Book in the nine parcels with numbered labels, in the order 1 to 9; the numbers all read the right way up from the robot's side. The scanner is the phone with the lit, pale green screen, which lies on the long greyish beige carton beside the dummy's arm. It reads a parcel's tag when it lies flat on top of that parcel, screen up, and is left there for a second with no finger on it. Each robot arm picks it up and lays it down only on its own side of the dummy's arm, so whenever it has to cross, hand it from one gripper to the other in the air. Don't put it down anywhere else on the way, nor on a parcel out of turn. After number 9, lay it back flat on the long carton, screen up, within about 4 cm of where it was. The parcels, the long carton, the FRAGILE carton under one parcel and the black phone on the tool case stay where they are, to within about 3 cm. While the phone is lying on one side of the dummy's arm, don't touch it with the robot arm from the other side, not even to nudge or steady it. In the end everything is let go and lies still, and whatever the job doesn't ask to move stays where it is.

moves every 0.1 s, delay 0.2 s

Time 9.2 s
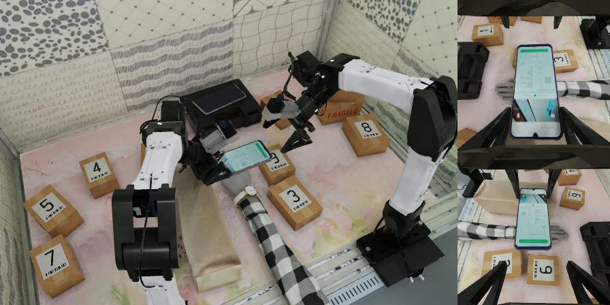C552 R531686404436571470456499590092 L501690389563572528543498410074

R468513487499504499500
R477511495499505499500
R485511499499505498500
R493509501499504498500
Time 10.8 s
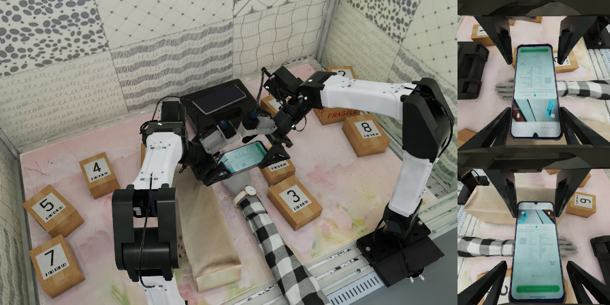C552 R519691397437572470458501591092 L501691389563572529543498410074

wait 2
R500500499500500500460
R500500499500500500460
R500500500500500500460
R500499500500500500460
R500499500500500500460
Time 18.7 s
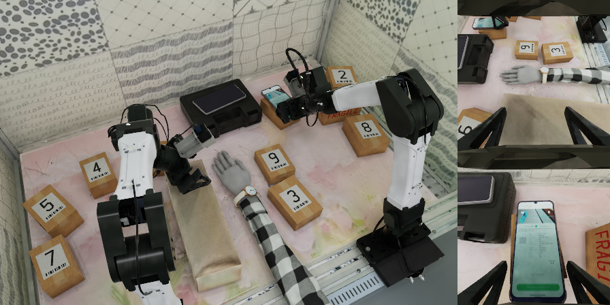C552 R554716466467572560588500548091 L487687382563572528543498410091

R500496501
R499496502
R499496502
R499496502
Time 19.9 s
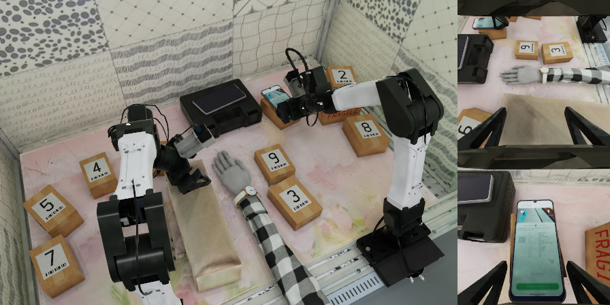C552 R554716466467573560588500548091 L487687382563572528543498410091

hold
R499499500500500501460
R499499500500500501460
R500499500500500500460
R499499500500500500460
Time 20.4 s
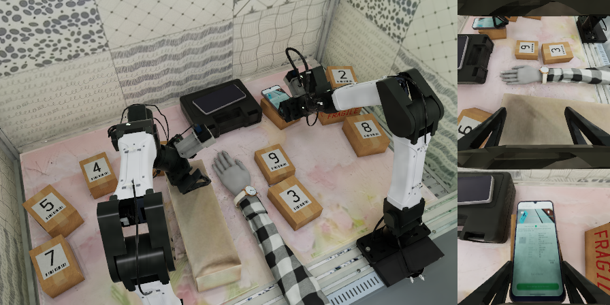C552 R554716466467573560588500548074 L487687382563572528543498410091

R500500500500500500460
R500493500
R500486500
R502466500
R505448502501502501490
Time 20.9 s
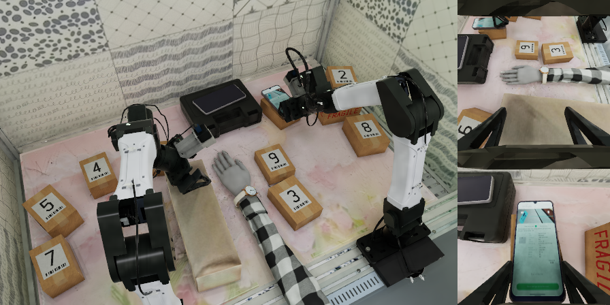C552 R554715465467573560588500548074 L487687382563572528543498410091

R515426506503505502490
R524413509504509502490
R543418511503514502490
R557431509501518500490
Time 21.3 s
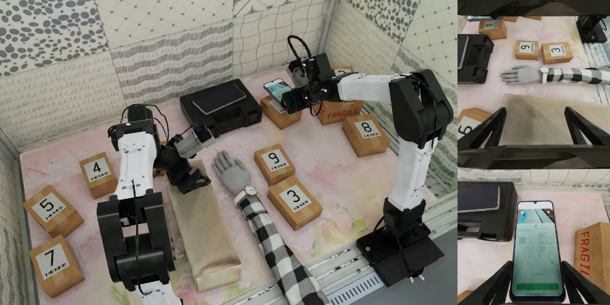C552 R557698466469573560589500546074 L487687382563572528543498410091

R567453506498521499490
R570467505496523498490
R564485505496522499490
R559495506498520500490
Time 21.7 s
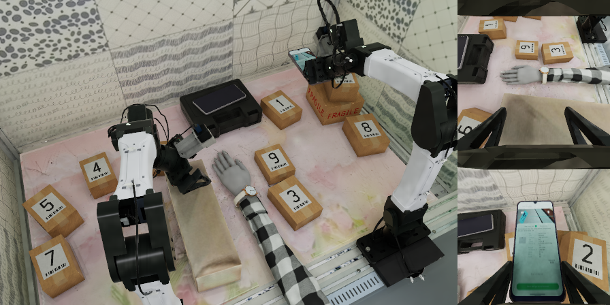C552 R576678470481572567596500528074 L487687382563572529543498410091

R548503505500516500490
R539505506502514501490
R526506504502510501490
R517504506503507501490
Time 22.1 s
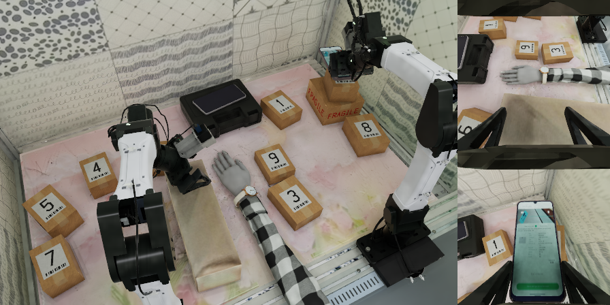C552 R593679470494575566600500509074 L487687382563572529543498410091

R509498507505504501490
R505495508505503501490
R503495507505502500490
R502494507505502500490
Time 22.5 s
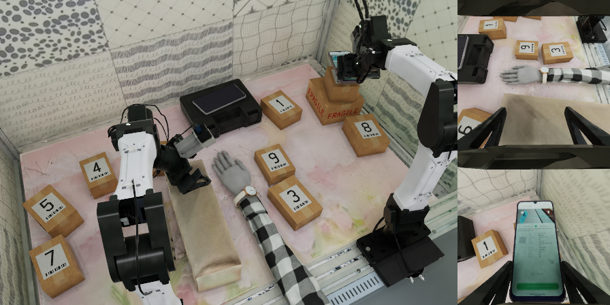C552 R597681470497576564600500505074 L487687382563572529543498410091

R502494507505502500490
R502494507505502500490
R502495506505502501490
R501497504503501500490
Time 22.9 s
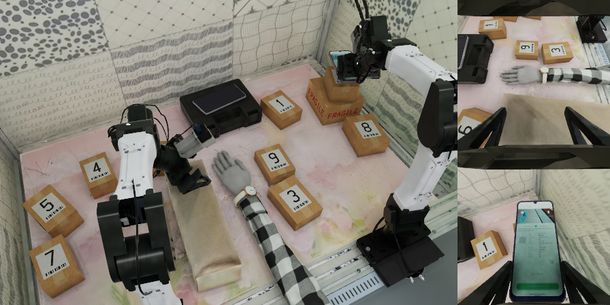C552 R597681471498575566600500504074 L487687382563572529543498410091

R501498502
R501497501
R500498500
hold
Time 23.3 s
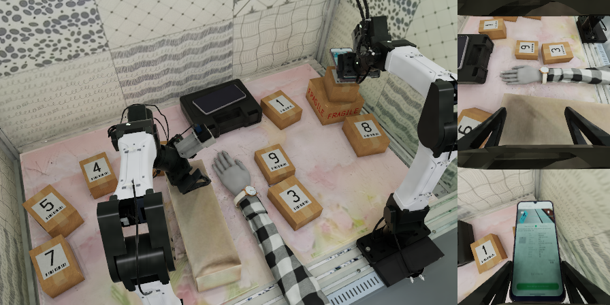C552 R597680472498574568600500503074 L487687382563572529543498410091

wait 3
R500506500
R500513500
R500521500
R500527500
R500524501
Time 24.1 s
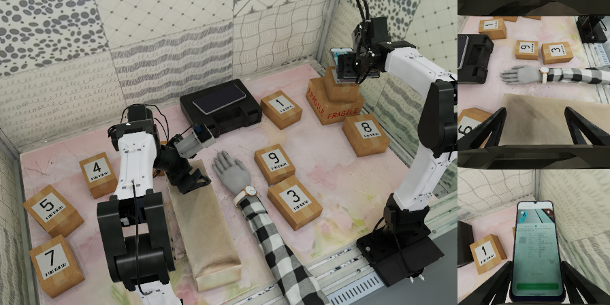C552 R597683472498574568600500503074 L487687382563572529543498410091

R499520503
R499514504
R499511504
R499509503
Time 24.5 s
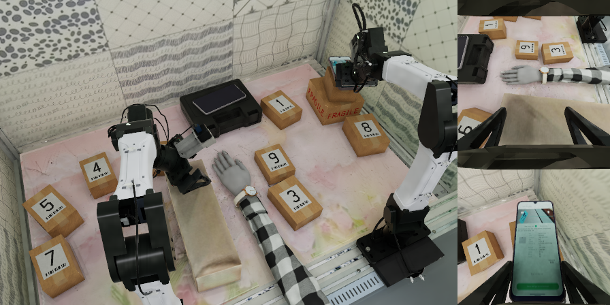C552 R598688471498574568600500503074 L487687382563572529543498410091

R499508502
R500508501
R500509501
R500509500499500500519
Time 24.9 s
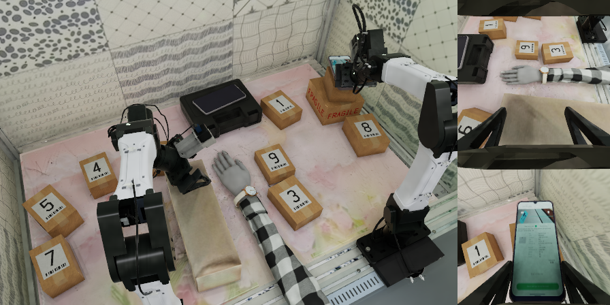C552 R597688472498572569600500503074 L487687382563572529543498410091

R500508500499500500519
R500507500499500500517
R501511496496500500500
R501513494494500499500
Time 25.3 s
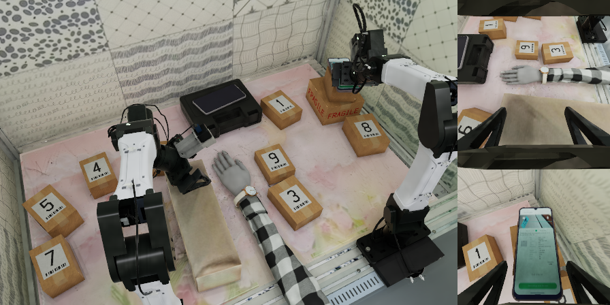C552 R597687473498570572600500503091 L487687382563572529543498410091

R501513493494500499500
R501513494494500499500
R501511495495500500500
R500509497497500500500
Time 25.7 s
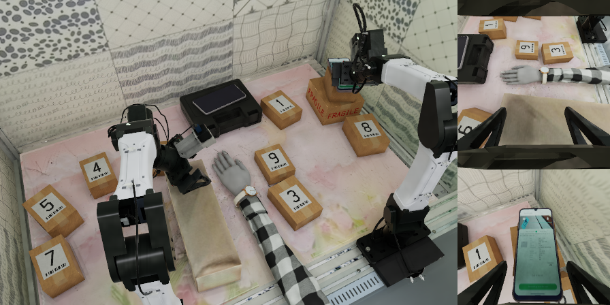C552 R597688473498571571600500503091 L487687382563572529543498410091

R500505498
hold
hold
R499498501
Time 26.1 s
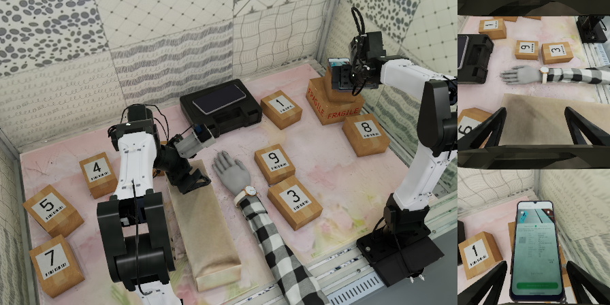C552 R598691472498573568600500503091 L487686382563572529543498410091

hold
R499498501
R499498501
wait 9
R500499501500500500460
R500499500500500500460
R500499500500500500460
R500499500500500500460
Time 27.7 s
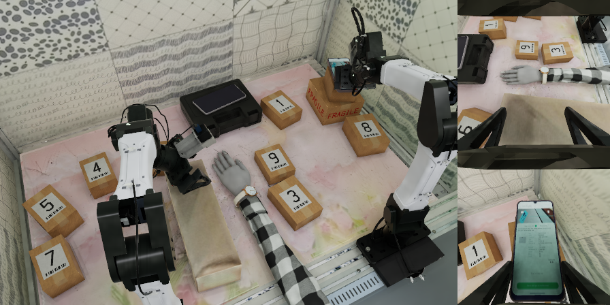C552 R597691472498573568600500503074 L487686382563572529543498410091

R500499500500500500460
R500491500
R500483499
R496468489500498500490
R492454481501497500490
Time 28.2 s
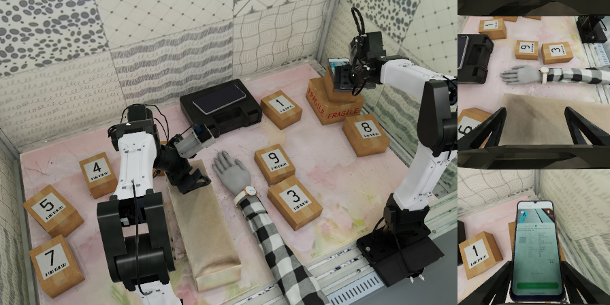C552 R598690471498574568600500503074 L487686382563572529543498410091

R482450459503493500490
R475448440505490501490
R466459423507487501490
R465478414505486501490
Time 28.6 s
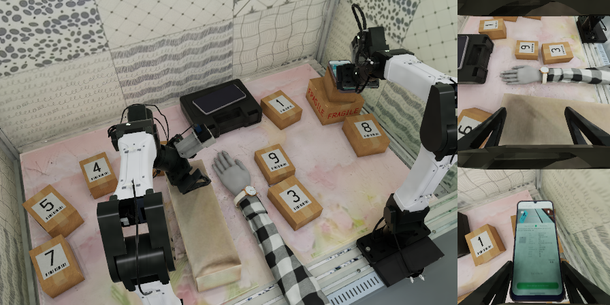C552 R594683462496576565600500507074 L487686382563572529543498410091

R467499413502487500490
R470509416501489500490
R472512419503490500490
R473512421504491500490
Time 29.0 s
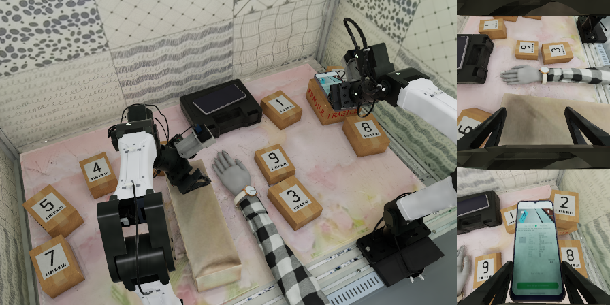C552 R581681432482576563597501526074 L487686382563572529543498410091

R475513423505493501490
R477515426505495501490
R480522429504497501490
R483526433504500501490
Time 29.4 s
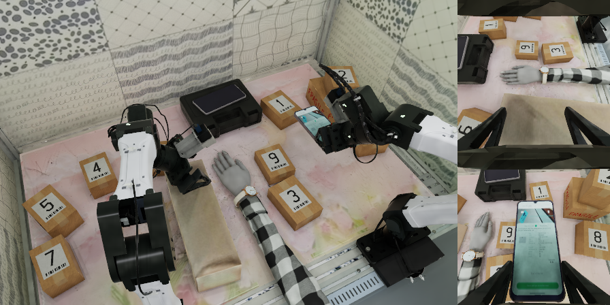C552 R568688402470576558589500546074 L487686382563572529543498410091

R488532446505504502490
R491536458506506504490
R495533475507509505490
R494527486507509507490
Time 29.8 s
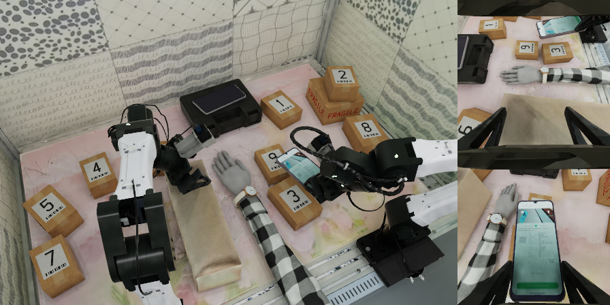C552 R560701376465579551581497559074 L487686382563572529543498410091

R491513496507508510490
R491506500506506510490
R493497505507505509490
R495493507507504506490
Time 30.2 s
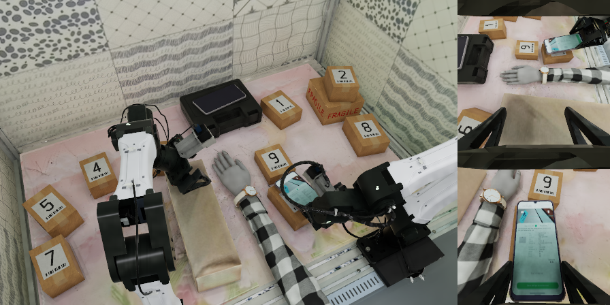C552 R559712370467578553583498556074 L487686382563572529543498410091

R498492508507503504490
R500492509507503503490
R501492509507502502490
R501492509508502502490
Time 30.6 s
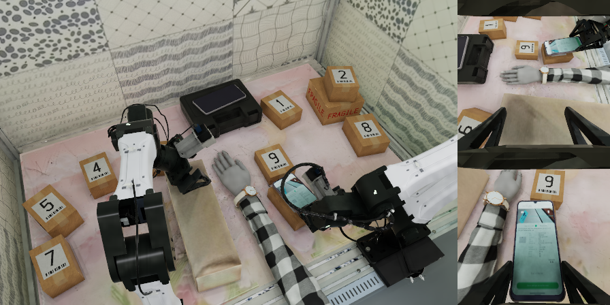C552 R558712370465577553584501554074 L487686382563572529543498410091

R501493508507502502490
R501494507506501501490
R501496505504501501490
R501498503
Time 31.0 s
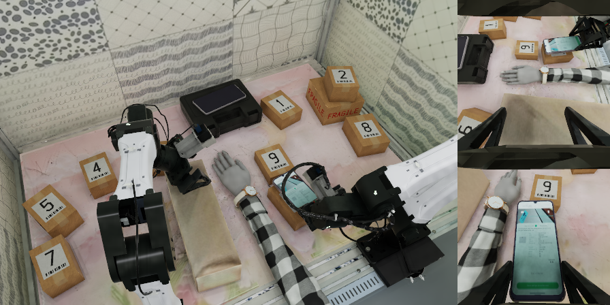C552 R558711371464574557585500553074 L487686382563572529543498410091

R501499501
hold
hold
hold
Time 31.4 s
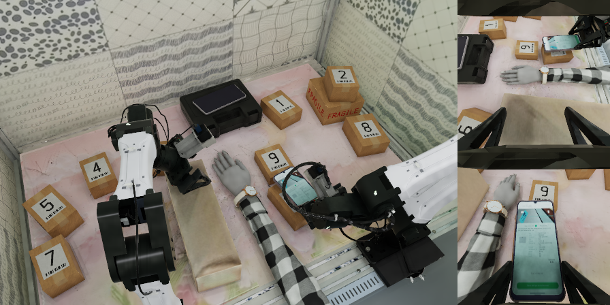C552 R558710372465573559585499553074 L487686382563572529543498410091

hold
hold
R501508500
R501514500
R500519500
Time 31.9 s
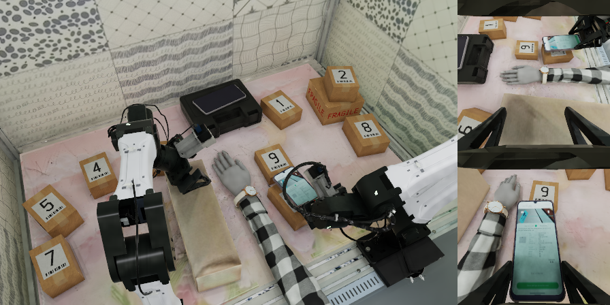C552 R558710372464572559585499553074 L487686382563572529543498410091

R498520499
R495515499
R494511499
R494505498
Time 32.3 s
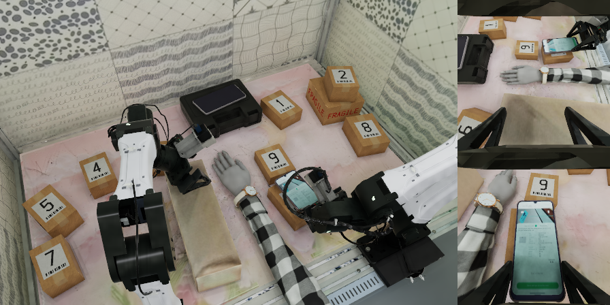C552 R560716372466573559585497553074 L487686382563572529543498410091

R495503499
R497502499
R498502500
R499503500499500499519
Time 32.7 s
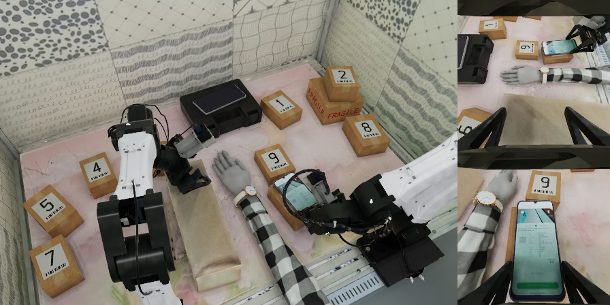C552 R559717372464572559585499553074 L487686382563572529543498410091

R499503500499500499519
R499502499499500499517
R501503498
R501503498
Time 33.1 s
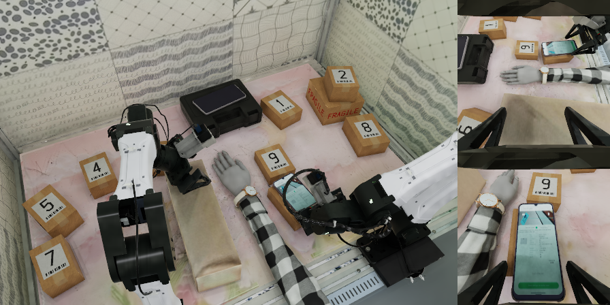C552 R558717372463572559585500552091 L487686382563572529543498410091

R501502499
R501502498
R501502498
R501502498
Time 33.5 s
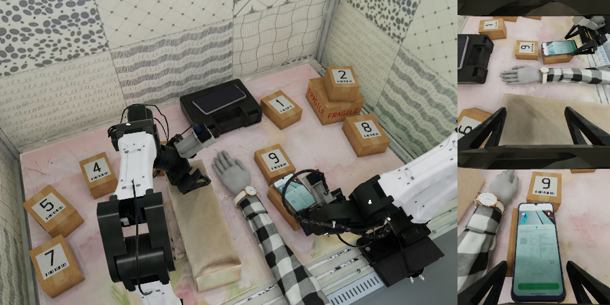C552 R558717372464572559585500552091 L487686382563572529543498410091

R500501498
hold
hold
hold
hold
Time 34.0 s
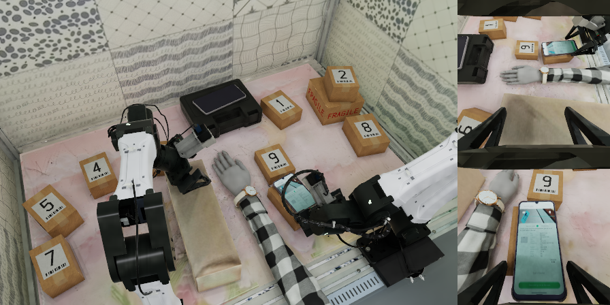C552 R558717372464573558585500553091 L487686382563572529543498410091

hold
hold
R499499500501500500460
R499499500501500500460
R499500500500500500460
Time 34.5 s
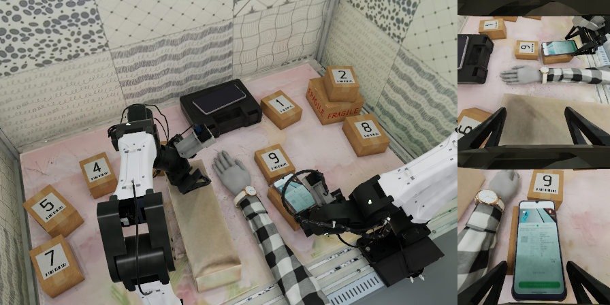C552 R558717372464573558585500553075 L487686382563572529543498410091

R500499501500500501460
R499499500500500501460
R500500500500500501460
R500492500
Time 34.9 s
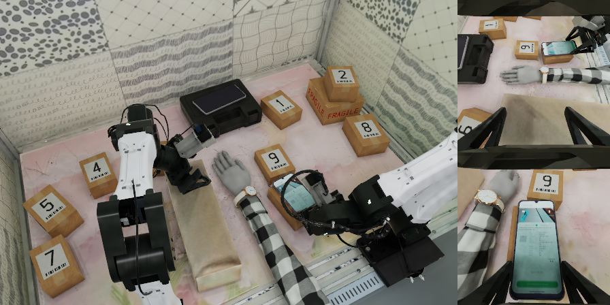C552 R558717372464573558585499553074 L487686382563572529543498410091

R500485500
R498467501500499501490
R496450503501498501490
R489443508501491502490
R486447514502485501490
R480461520503473498490
